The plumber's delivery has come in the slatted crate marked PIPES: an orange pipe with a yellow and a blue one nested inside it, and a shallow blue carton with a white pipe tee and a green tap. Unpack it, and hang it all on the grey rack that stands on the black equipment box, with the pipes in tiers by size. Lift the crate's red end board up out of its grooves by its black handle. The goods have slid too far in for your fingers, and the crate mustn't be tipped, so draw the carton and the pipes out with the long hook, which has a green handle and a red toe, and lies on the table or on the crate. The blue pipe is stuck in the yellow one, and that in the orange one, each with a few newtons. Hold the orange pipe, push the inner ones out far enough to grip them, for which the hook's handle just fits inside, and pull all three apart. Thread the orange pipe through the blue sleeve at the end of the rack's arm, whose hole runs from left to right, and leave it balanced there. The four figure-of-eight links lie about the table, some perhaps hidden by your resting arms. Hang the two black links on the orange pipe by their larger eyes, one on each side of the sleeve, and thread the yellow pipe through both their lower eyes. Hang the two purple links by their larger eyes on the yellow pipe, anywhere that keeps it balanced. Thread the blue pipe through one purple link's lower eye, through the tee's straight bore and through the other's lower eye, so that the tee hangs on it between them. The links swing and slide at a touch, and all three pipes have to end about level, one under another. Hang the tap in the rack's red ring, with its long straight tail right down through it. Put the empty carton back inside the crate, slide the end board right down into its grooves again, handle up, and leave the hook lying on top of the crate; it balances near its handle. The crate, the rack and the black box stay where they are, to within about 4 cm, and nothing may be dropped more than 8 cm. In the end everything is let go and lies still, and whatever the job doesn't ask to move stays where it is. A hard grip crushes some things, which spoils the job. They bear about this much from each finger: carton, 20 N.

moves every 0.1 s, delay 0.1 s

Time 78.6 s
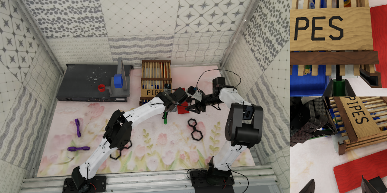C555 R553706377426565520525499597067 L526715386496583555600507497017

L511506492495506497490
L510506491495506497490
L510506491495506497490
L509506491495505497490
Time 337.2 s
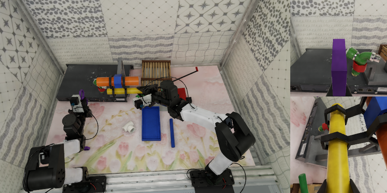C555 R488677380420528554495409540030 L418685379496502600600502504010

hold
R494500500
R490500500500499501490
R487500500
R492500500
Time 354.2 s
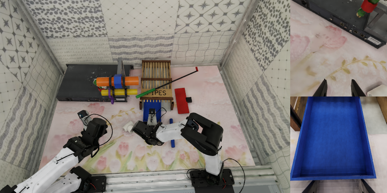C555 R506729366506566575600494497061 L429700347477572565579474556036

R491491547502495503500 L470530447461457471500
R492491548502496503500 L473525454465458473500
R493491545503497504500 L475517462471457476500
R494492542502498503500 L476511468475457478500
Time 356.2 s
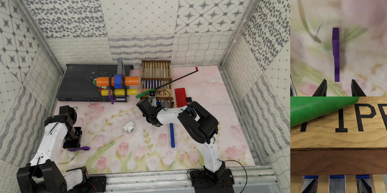C555 R505728390502566575600498499061 L410714326495600496496504600036

hold
L499506503503500501496
L498512505504499501500
L498521504504499501493
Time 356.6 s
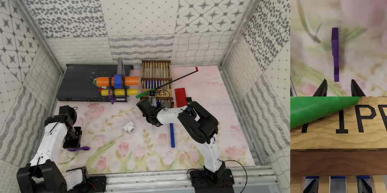C555 R505727390502566575600498499061 L410714326494600497496502600034

L498528500501499501495
L499528498
R502500499500501499500 L498526499
R502495490 L498524499
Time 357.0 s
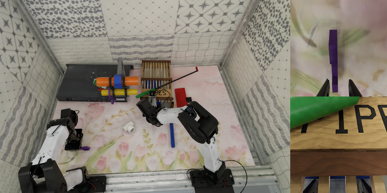C555 R505727390502566575600498499061 L409720326494600499495500600028

R501492483 L498522498498500501500
R502490477 L498519497
R503490480 L498515497
R502489481 L499513496
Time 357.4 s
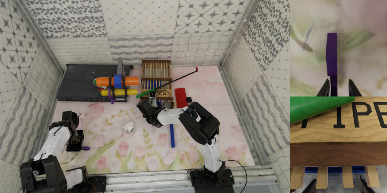C555 R505726387501566575600498500061 L409725326494600499494500600028

R503491483 L499512495
R504492482 L499512494
R503492482 L499512493497501500500
R503492483 L499511493497501500500
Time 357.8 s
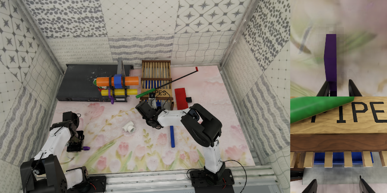C555 R504724384501566575600499500061 L409726327494600500494499600028

R504492484 L499511493496501500500
R505493484 L500511493496501500500
R505494486501501498500 L501511493496501500500
R505495489 L500509494497501500500
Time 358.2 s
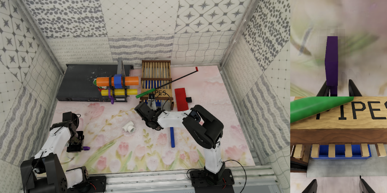C555 R504723382501566575600499500061 L409726326494600499493500600028

R505496491 L500509493497501500500
R505496493 L501509493497502500500
R505496493 L501509493497502500500
R504496493 L501507494497502500500
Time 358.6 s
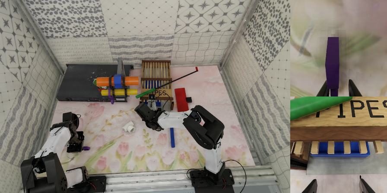C555 R504723381501566575600498500061 L409727326494600498493501600028

R503496494 L500503498
R502498496
R503500498
R502502499
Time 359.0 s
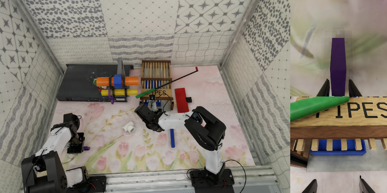C555 R505721379502565576600498499061 L409729325494600497495503600028

hold
hold
hold
L500500500500500501472
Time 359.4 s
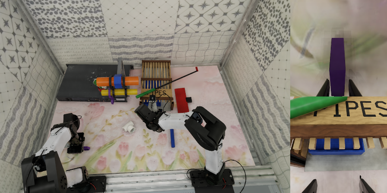C555 R505721379503565576600497499061 L409729325494600497495503600028

L500500500500500501472
L499500499500499501490
L499500499500499500491
L500500500500499500491
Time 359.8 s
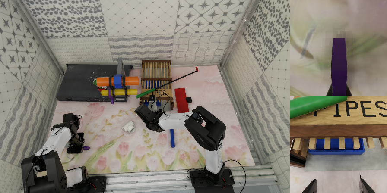C555 R505721379503565576600497499061 L409729325494600497495503600010

L500500500500500500491
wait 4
R511506484489489491500 L501491494498499499491
R523511469477479481500 L502481488495499499491
R537510452468468475500 L501467490496498500491
R544507444462461473500 L498455497499497502491
R550506439460456476500 L510452509508506510491
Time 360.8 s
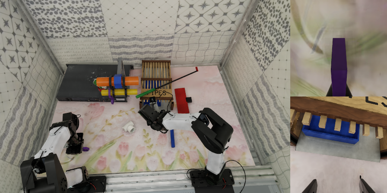C555 R514722370502579562595480522061 L409722323494600494494505600010

R549506435459452480500 L525454515515515517491
R548507435460447488495 L548460520521528522491
R545505436461443495495 L556463526526531524491
R539503471466442506500 L562465529528533525491
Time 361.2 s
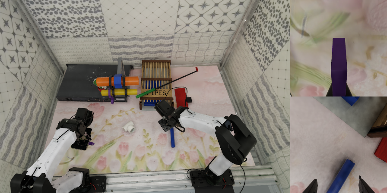C555 R532721356497595532573480565057 L425710330478596516529491595010

R533500504470442515500 L565465533531533524491
R528497532477445525500 L569464535532532523491
R522493544484448533500 L573462535533532522491
R520491543492452539500 L576460534533530521491
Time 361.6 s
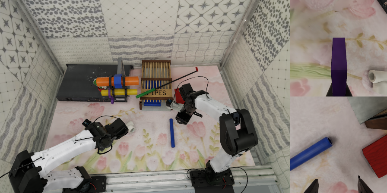C555 R547720365482598506546503589057 L446704336470584545566484573010

R519489541498456544500 L579459533533529520491
R520488542506463546500 L582459532533527519491
R521487544512470548500 L583458530533525519491
R522492541513480540500 L590454530534523516491
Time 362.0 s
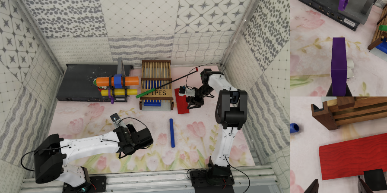C555 R561720387452588494509512599057 L472696344474561575589486543010

R522496540513488533500 L596450530534522512491
R507496519507493524500 L584445541536519509491
R494493503502495519500 L570440551537516506491
R486491490497497515500 L542454566535513506491
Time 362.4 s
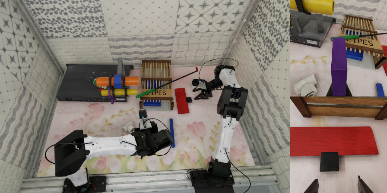C555 R572721402434575499495497600057 L498688353488535593598492515010

R486492492496498512500 L524469582534511508491
R488496493496500511500 L504485590530508509491
R489497494496500510500 L491495592527508509491
R490499494495501509500 L480493573522507506491
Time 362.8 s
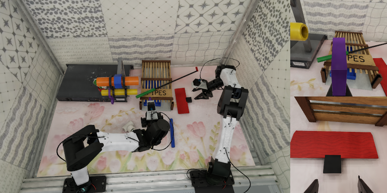C555 R570719401430571497493497600057 L503688371491517598600500509010

R493500496496501506500 L473488549517506503491
R496499498498501504500 L485478523514507499491
R498497500 L504471504511508495491
R500497501 L514471498509508494491
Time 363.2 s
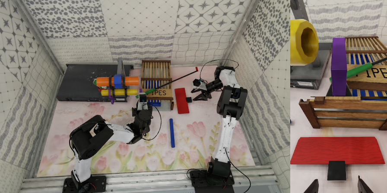C555 R569720399426567495494500600057 L491692384488509599599508511010

R501498501 L511477499507506495491
L508480499506505495491
L507481500506505495491
L506483499505504495491
